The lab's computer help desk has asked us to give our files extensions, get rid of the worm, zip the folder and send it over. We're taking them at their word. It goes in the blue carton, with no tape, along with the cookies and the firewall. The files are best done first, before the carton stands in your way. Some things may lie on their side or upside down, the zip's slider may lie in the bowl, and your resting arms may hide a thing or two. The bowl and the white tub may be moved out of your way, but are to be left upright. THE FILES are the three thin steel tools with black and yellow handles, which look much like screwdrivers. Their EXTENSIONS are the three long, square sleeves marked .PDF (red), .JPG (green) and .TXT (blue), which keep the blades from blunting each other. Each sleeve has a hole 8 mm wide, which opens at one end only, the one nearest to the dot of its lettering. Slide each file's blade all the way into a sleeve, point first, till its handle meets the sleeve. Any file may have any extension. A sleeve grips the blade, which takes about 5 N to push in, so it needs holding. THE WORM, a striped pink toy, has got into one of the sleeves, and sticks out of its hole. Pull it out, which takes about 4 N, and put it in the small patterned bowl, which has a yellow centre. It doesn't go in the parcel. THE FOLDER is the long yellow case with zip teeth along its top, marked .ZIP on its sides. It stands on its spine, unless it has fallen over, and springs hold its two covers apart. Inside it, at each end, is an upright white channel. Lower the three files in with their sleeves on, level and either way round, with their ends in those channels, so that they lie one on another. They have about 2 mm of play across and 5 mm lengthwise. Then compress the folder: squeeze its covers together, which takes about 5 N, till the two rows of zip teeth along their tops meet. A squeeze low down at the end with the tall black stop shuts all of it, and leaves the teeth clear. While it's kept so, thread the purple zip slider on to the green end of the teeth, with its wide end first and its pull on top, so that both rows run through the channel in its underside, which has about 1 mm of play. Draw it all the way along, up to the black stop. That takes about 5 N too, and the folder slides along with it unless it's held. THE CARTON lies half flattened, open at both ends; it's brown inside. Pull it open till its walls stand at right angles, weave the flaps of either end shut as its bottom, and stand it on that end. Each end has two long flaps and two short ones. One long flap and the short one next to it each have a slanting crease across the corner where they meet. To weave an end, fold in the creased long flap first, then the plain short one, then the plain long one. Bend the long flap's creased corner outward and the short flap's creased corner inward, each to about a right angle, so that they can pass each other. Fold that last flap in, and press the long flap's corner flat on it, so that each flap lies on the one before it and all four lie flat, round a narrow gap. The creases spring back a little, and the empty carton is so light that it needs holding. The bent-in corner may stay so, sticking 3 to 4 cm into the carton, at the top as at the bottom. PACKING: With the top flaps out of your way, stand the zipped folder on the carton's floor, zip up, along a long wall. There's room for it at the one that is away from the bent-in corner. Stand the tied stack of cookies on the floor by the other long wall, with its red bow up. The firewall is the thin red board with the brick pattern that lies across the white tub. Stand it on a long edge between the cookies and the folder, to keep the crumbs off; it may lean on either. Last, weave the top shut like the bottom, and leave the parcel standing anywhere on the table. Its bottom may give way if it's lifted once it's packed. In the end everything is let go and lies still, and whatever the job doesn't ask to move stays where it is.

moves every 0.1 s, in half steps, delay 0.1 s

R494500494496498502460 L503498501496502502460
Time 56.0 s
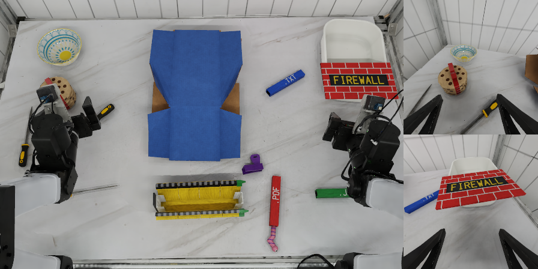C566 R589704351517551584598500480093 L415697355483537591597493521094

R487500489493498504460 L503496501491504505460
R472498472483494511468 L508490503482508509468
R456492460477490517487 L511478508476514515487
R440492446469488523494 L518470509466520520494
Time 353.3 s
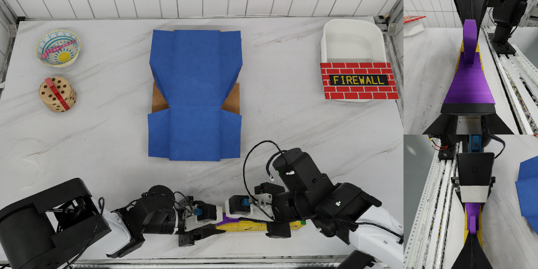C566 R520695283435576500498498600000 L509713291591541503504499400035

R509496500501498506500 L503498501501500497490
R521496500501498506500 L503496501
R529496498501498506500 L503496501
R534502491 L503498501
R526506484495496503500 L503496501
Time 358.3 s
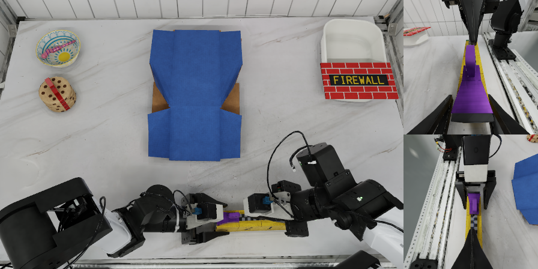C566 R527692283432574499496498600000 L511710292593535505504503400058

L491524491492500511500
L492520493493500508500
L492520493493500508500
L492518493495500507500
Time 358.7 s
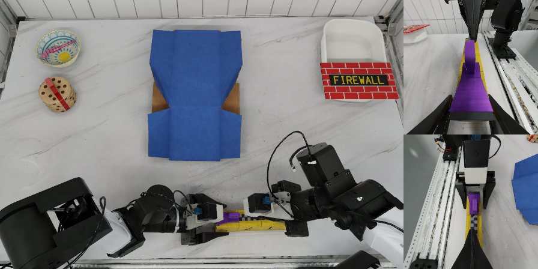C566 R527692283432574499496498600000 L511711292593537505504503400058

L492518493495500507500
L492518493495500507500
L492518493495500507500
L492518493495500507500
L492518493495500507500
L493516495495500507500
L494512494496500505500
L495508496
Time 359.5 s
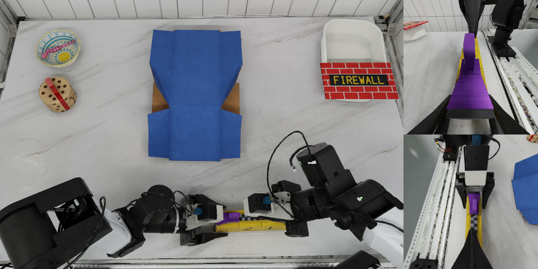C566 R527692283432574499496498600000 L510712291592539504504501400058

L496504497
L497504499
L499504498
L499504498
L499504498
L499504498
L499504498
L499504498
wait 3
R503490501 L493498499
R505478502 L487492500
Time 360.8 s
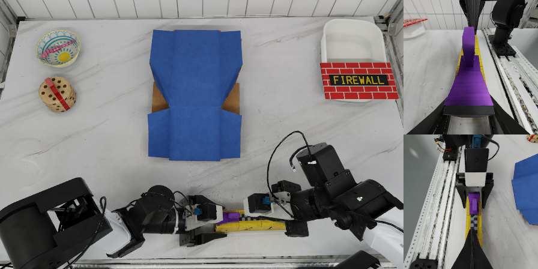C566 R527692283432574499496498600000 L510713291592540504504500400058

R513448502 L472478499
R520424499 L462460502
R520400508491506500500 L464442501
R520394512482512500500 L470440498
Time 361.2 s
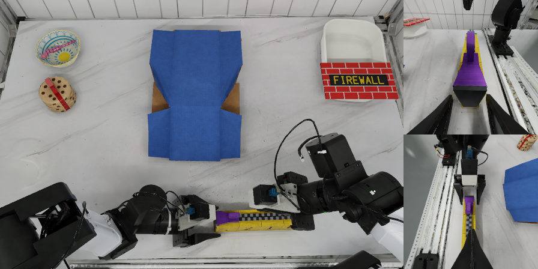C566 R529681286431573503499495600000 L505709291592539505506499400058

R513398520470520500500 L473446492500504504500
R510404524462524500500 L470452491497504508500
R506414528455528501500 L467450493494504510500
R506418533455532501500 L468442499492502511500
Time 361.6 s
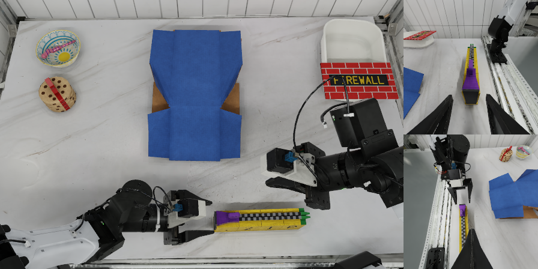C566 R530661294430571506509500600000 L501698291593536506506501400058

R506424542450540504500 L463424504488500511500
R505426552446546504500 L458412502481498512500
R503446571437554509500 L446404501475494513500
R502464585429560511500 L442400497470494516500
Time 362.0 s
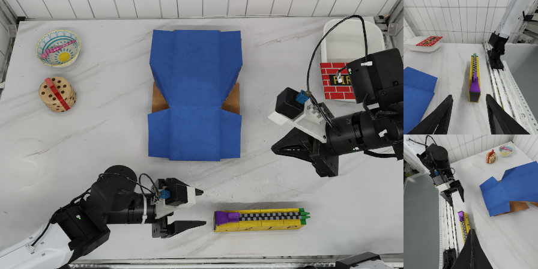C566 R529645305429570508528517594000 L496682294593536508509499400058

R501488597423566513500 L435402496465494516500
R500500606423570516500 L431402494463494515500
R499512605425570517500 L426406494459492513500
R499518605431568519500 L426408492455492510500
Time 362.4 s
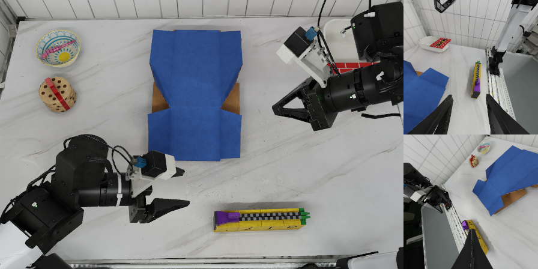C566 R529640322428569509554548570000 L487662298591540512518488402058

R497546601440562518500 L425416495456492507500
R497572601446556517500 L427424495458494506500
R496602595452550516500 L430450501454494504500
R496620590456546514500 L433470506451492501500
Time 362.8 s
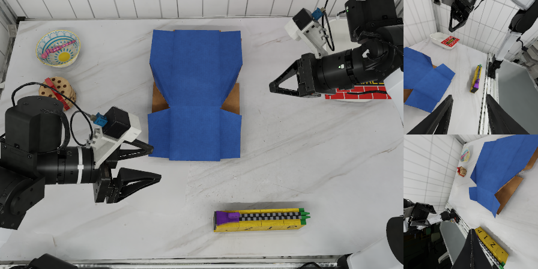C566 R528645337426566511565568533000 L475647303588545515529473408058

R496632582466538513500 L435488518449488498500
R496632574477530512500 L438494528450488495500
R497632567483526511500 L447486541456486489500
R498632564487524509500 L455482556458484488500
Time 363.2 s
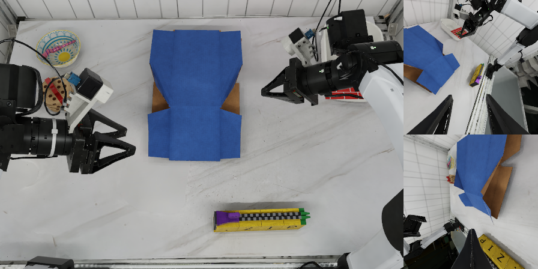C566 R528665347425565511566575506000 L463647313585550514541451423058

R496632561489522508500 L465480571459482486500
R498632560490522507500 L470478584460480485500
R497618554493520508500 L476482596459478483500
R497602547495518507500 L481484605457476482500
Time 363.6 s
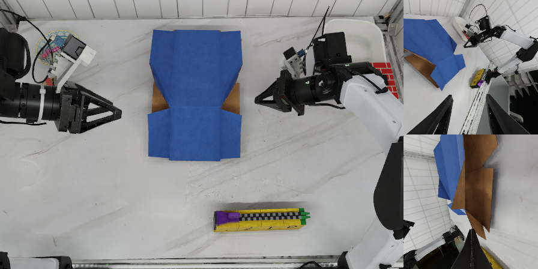C566 R528686354424564513563577492000 L457648328585550513547436440058

R499570537498512505500 L488504606458476481500
R499550528500510504500 L492520604463476481500
R500532518501506502500 L494540600466476482500
R500526509 L495546607470478482500
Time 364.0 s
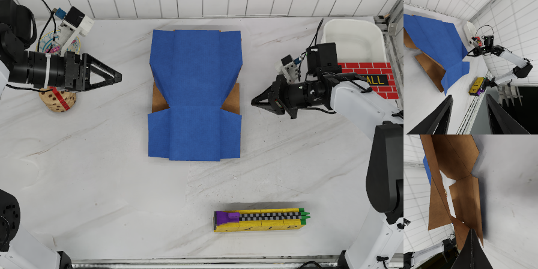C566 R527695359423562516561578486000 L455652344586549514549424458058

R501526502 L497552610475478482500
R502526499 L497556610477480483500
R502528499 L500562606480480483500
R501528497 L501564606483482484500
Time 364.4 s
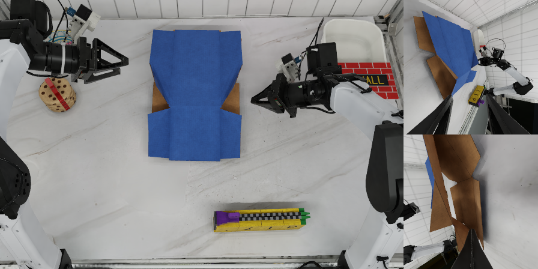C566 R527695360423561518560579487000 L454667362587546516549415480058

R501528497 L504568602484484483500
R501528497 L506568601486484482500
R501528497 L506558589487486484500
R501528497 L507546578491488487500
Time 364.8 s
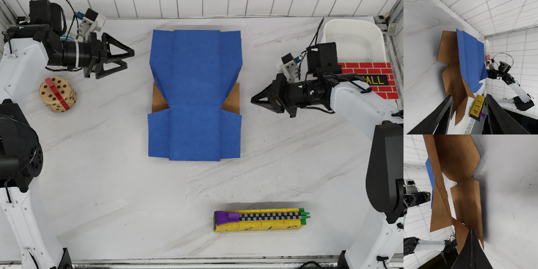C566 R527695360423561518560579487000 L454681375588544519546412493058

R503524496 L508520559496494488500
R501516497 L510504540499496489500
R502506499 L511490521501500493500
L512484510501502493500
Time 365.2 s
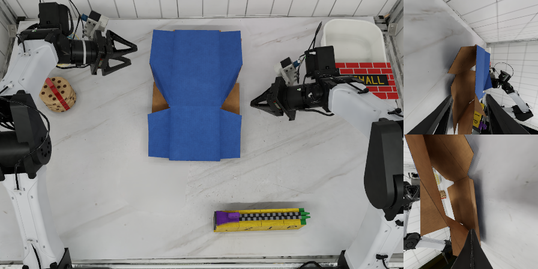C566 R527698359423562516560579485000 L454690385588542523543410501058

L511484503502504495500
L510486502502504495500
L511490499500504496500
L511490499500504496500
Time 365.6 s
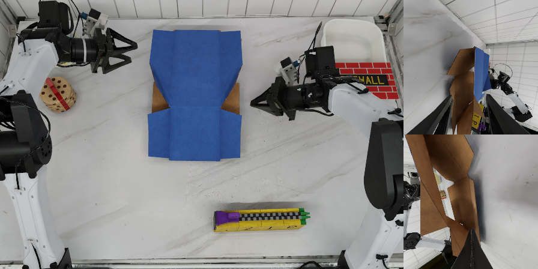C566 R527698359423562517560579485000 L454690386588542524543410501058

L511490499500504496500
L509490500502504495500
L509490500502504495500
L509490500500504496500
L510490497500504496500
L510490497500504496500
L510492497500504496500
L510492497500504496500
L510490497500504496500
R486506503 L524496499498506492482
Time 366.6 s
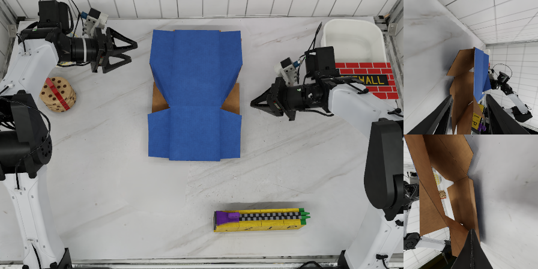C566 R527698359423562517560579485000 L454689387588542524543410501058

R472512506 L540502499498506488482
R452520507 L555508501499506485490
R438526506 L560516498496508484500
R434526503 L555512498498506488500
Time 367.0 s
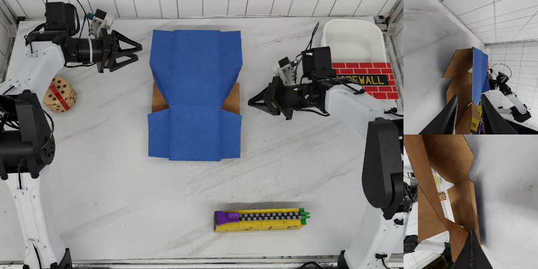C566 R525699361423562518560579485000 L459691387589539523540408501040

R439522505 L548504502500504491500
R455516508 L543508500501502493500
R463512508 L540506499
R473508505 L531502499
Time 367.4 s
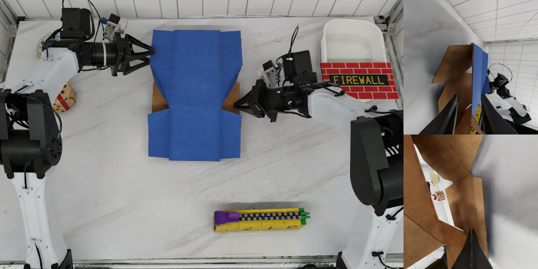C566 R517702361423562517560578485000 L465693387591536521537407501040

R481504503 L526496502
R485504501 L522494504
R488504499 L521498500
R488504499 L522502499
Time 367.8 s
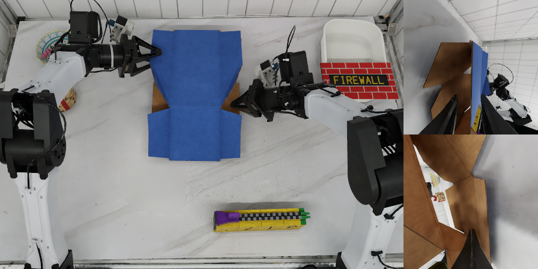C566 R515703361424562518560578484000 L470695387591534521535406501040

R487504498 L522502499
R487506498 L521500500
R487504498 L516500501
R487504498 L510500502
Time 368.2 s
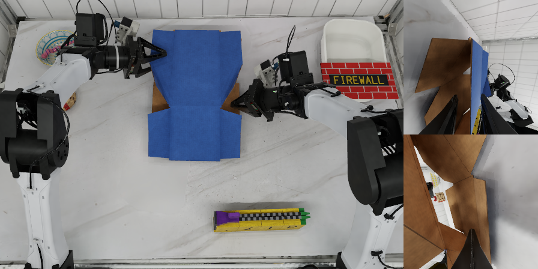C566 R515703362424562518560578484000 L473696387592534521535406501040

R487504498 L505498502
R487504498 L503498501
R487504498 L504498500
R490504498 L504498500
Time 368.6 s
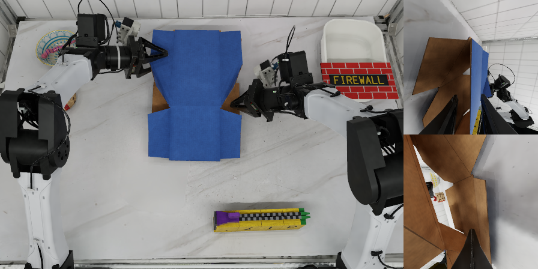C566 R515703361424562518560578484000 L474696387592534521535406501040

R494502501 L504498500
L504498498
R499498503 L504498498
R499496503 L504498498
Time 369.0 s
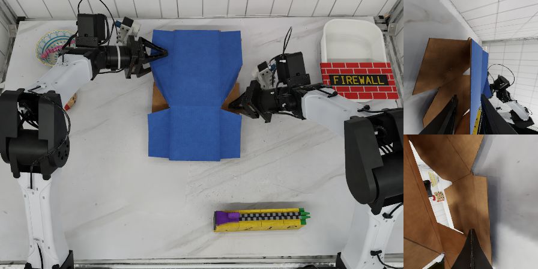C566 R514704361424562517561578484000 L474696387592534521535406501040

L504498498
L504498498
L504498500
L504498500
L504498500
L504496498
L504496498
R501502502 L504498498501500502460
R504508503 L504496498501500502460
R508516503 L504496498501502502484
R512524501 L504496498
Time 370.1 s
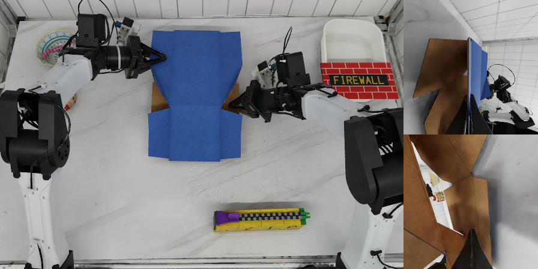C566 R514704361424562517560578485000 L474696387591534521535406501003

R518532500 L504496498
R521536498 L504496498
R522540495 L504496498
R523536497 L504496498
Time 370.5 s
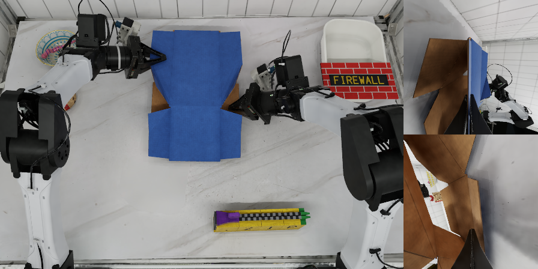C566 R514707361424563517561578485000 L474696387591534521535406501003

R519528497 L504496498
R516526496498500501500 L504496498
R515526494496500500500
R516528492495500498500
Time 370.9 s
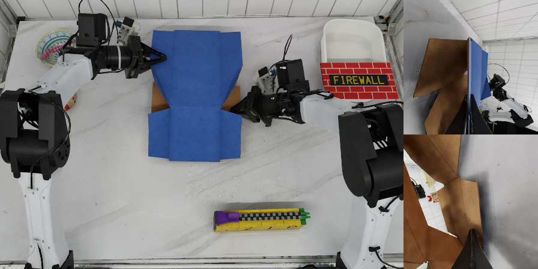C566 R515711361424562518561578486000 L474696387591535521536407500003

R517528489492500497500
R517530489492502497500
R517532489492502497500
R517530489492502497500
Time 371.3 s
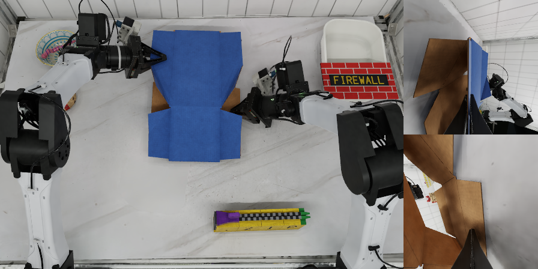C566 R515712361424563517561578485000 L474696387591535521536407500003

R517530489492502497500
R516528487491502496500
R516530487491502496500
R519528488491502496500
R519530488491502496500
R518530486491502496500
R518528486491502496500
R518530486491502496500
R518530486491502496500
R518530486491502496500
R519530488491502496500
R519528488491502496500
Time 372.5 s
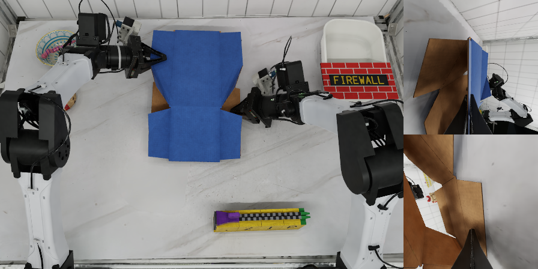C566 R515712361424562517560578485000 L474696387591535521536407500003

R516528487491502496500
R516528487493502495500
R516528487493502495500
R516528487490502494500 L501490493
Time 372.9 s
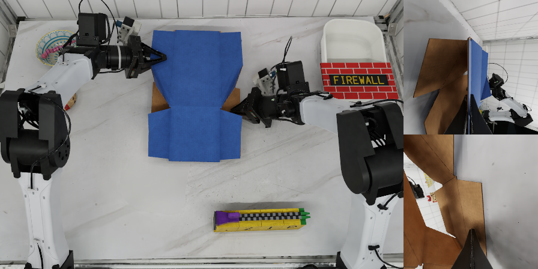C566 R515712361423562517560579486000 L474696387591535521536407500003

R516528487490502494500 L501480484
R516528487490502494500 L499466469
R516528487490502494500 L499452455
R517528489492504493500 L501440443
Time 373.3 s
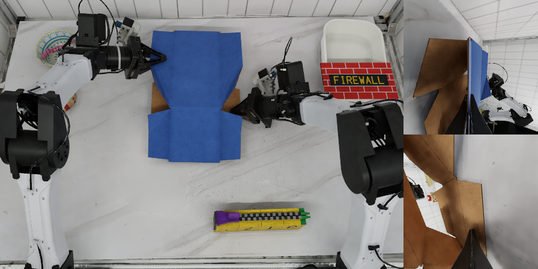C566 R515712361423561517560579486000 L474695385591536521536407500003

R517528489492504493500 L501438438
R517526489492504493500 L501444434
R517526489492504493500 L500452432
R517526489492504493500 L499460430
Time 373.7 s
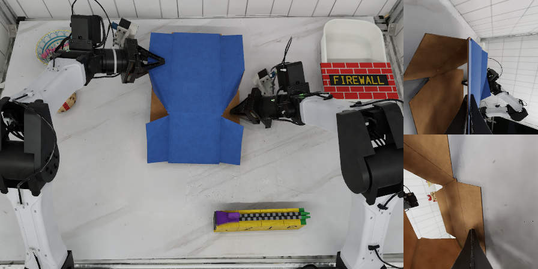C566 R515712361422561517559579486000 L474688378591536521537407500003

R517526489492504493500 L499466430
R517526489492504493500 L498472428
R517526489492504493500 L498478433
R517526489490504494500 L500484448
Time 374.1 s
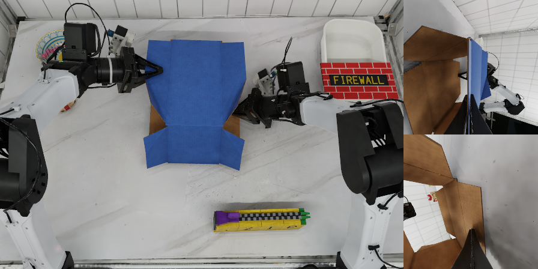C566 R515712361422561517559579486000 L474683368591536521536407500003

R515526490489504492500 L500490457
R515526490491504491500 L499492460
R515526490491504491500 L499494460
R513526491491504491500 L499494464
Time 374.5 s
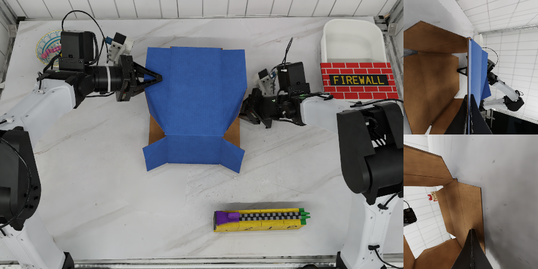C566 R516712361422560517559580487000 L474681361591535521536407500003

R513526491491504491500 L499494473
R513526491489504492500 L499496473
R513526491489504492500 L499496473
R513526491491504491500 L499496473
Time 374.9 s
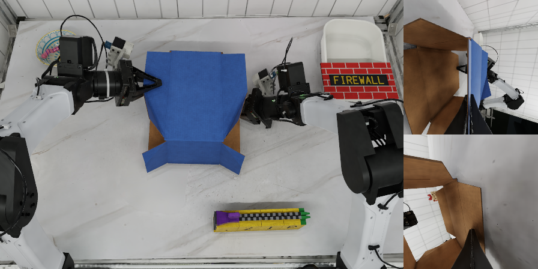C566 R516712361422560517559580487000 L474681358591535521536407500003

R514524493492504493500 L499496480
R514524493492504493500 L499496485
R513524491491504491500 L500494491
R513526491489504492500 L500494496
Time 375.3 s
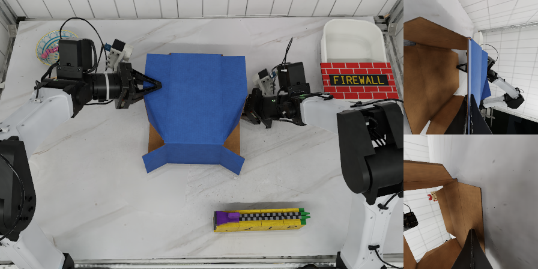C566 R516712361422560517559580487000 L474681357591535521536407500003

R513526491489504492500 L500494496
R513524491491504491500 L500494496
R514524493492504493500 L500494496
R514524493492504493500 L498494496
R513524491491504491500 L500494496
R513526491489504492500 L500494496
R513526491489504492500 L498494496
R513524491491504491500 L498494496
R514524493492504493500 L498494496
R512524493492504493500 L498494496
R513524491491504491500 L498494496
R513526491491504491500 L498494496
R513526491491504491500 L498494496
R513524491491504491500 L499494507
R513526491491504491500 L499496516
R513526491491504491500 L499496523
R513524491491504491500 L500496530
R513526491491504491500 L497500533
R514526493491504491500 L495504530
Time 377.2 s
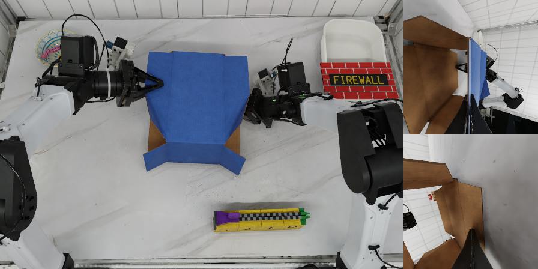C566 R516712361422560516559580487000 L475680357591536520536407500003

R514526493491504491500 L493506526
R514526493491504491500 L493506522
R514524493491504491500 L492506515
R514524493491504491500 L491506509
R512524493491504491500 L492506506
R512524493491506491500 L492506506
R512524493491506491500 L492506506
R512524493491504491500 L492506506
R512524493491504491500 L492506506
R512524493492504493500 L492506506
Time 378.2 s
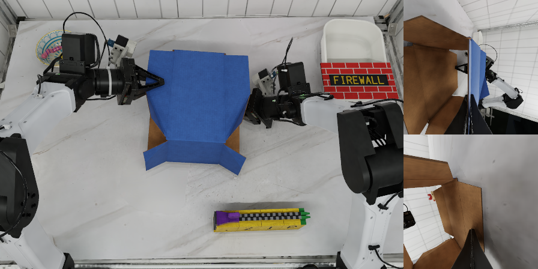C566 R516712361422560516559580487000 L475680358591536519536407500003

R512524493492504493500 L492506506
R512524493492504493500 L492506506
R512524493492504493500 L493504508
R512524493492504493500 L495504507
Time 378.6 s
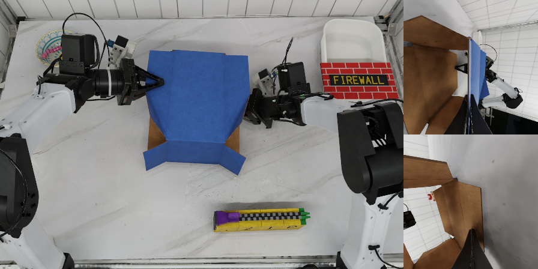C566 R516712361422560516559580487000 L475680358592535519536407500003

R512524493492504493500 L495504507
R512524493492504493500 L495504507
R512524493492504493500 L495504507
R512524493492504493500 L495504507
R512524493492504493500 L495504507
R512524493492504493500 L495504507
R512524493492504493500 L495504507
R512524493492504493500 L495504507
R512524493492504493500 L495504507
R512524493492504493500 L497502506
R512524493492504493500 L497502504
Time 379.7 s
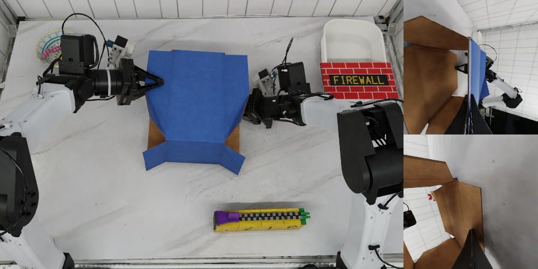C566 R516712361422560516559580487000 L475680358592534519535406500003

R512524493492504493500 L497500504
R512524493492504493500 L497500504
R512524493492504493500 L497500504
R512524493492504493500 L497500504
R512524493492504493500 L497500504
R512524493492504493500 L497500504
R512524493492504493500 L497500504
R512524493492504493500
R512524493492504493500
R512524493492504493500 L499502514
R512524493492504493500 L499502523
R512524493492504493500 L500502530
R511524494492504493500 L501502527
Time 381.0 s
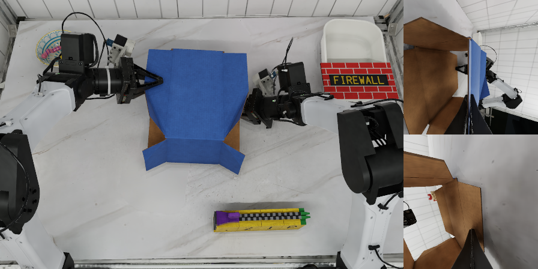C566 R516712361422560516559580487000 L474681360592534520535406500003

R512524493492504493500 L502500521
R512524493492504493500 L501500515
R510524493492504493500 L501500511
R510524493492504493500 L501498506
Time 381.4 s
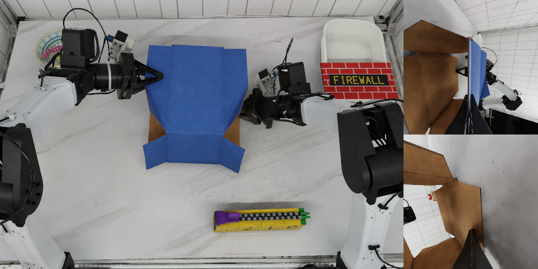C566 R516712361422560516559580487000 L474681363592534520535406500003

R511524492492504493500 L502498499
R511524492492504493500 L501496493
R510524493492504493500 L502496490
R510524493492504493500 L502496490
R512524493492504493500 L502498490
R510524493492504493500 L502496490
R510524493492504493500 L503496492
R510524493492504493500 L503496492
R510524493492504493500 L503496492
R510524493492504493500 L503496492
R510524493492504493500 L503496492
R510524493492504493500 L503496492
R510524493492504493500 L503496492
R510524493492504493500 L503496494
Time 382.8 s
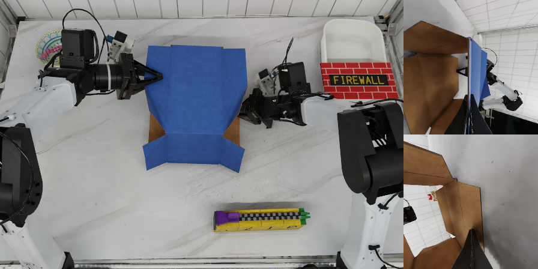C566 R516712361422560516559580487000 L474681363592534520535406500003

R510524493492504493500 L504494495
R510524493492504493500 L506494494
R510524493492504493500 L506494494
R510524493492504493500 L506494481
R510524493492504493500 L505494470
R510522493492504493500 L506494465
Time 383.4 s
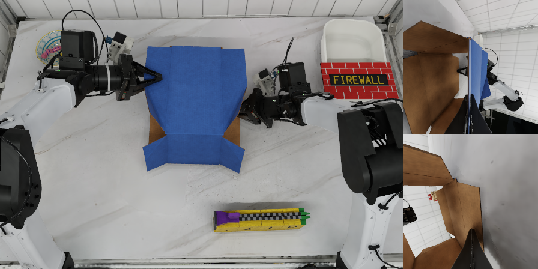C566 R516712361422560516559580487000 L473681361591535521536407500003

R510524493492504493500 L506494469
R510524493492504493500 L508492473
R510524493492504493500 L509492475
R510524493492504493500 L510492481
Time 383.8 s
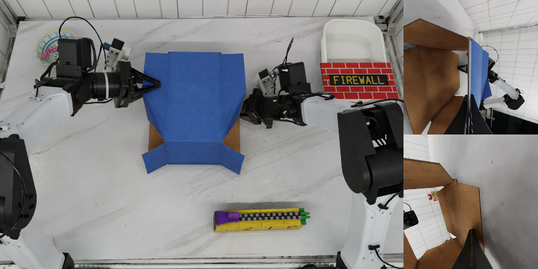C566 R516712361422560516559580487000 L473681358591536522537407501003

R510524493492504493500 L511492487
R510522493492504493500 L511490492
R510524493492504493500 L512490498
R510524493492504493500 L513490502
R510524493491504491500 L512490505
R510524493492504493500 L512490505
R510524493492504493500 L512490505
R510524493492504493500 L512490505
R510524493492504493500 L512490505
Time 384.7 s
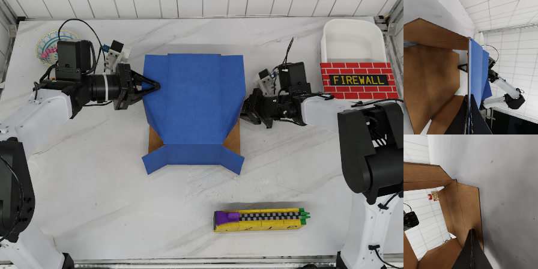C566 R516712361422560516559580487000 L473681356591536522537407501003

R510524493491504491500 L512490505
R510524493491504491500 L509494504
R510524493491504491500 L506496503
R510524493491504491500 L505498502
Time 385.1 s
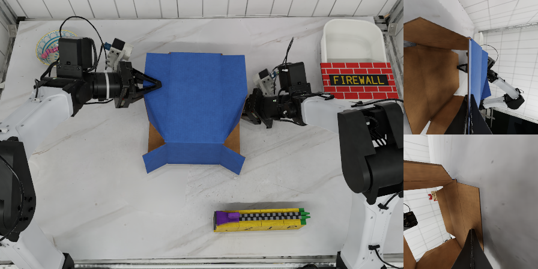C566 R516712361422560516559580487000 L473681357591536521537407501003

R510524493491504491500 L505498502
R511524494491504491500 L505498502
R510524493491504491500 L505498502
R510524493491504491500 L505498502
R510524493491504491500 L505498502
R510524493491504491500 L504498500
R510524493491504491500 L504498498
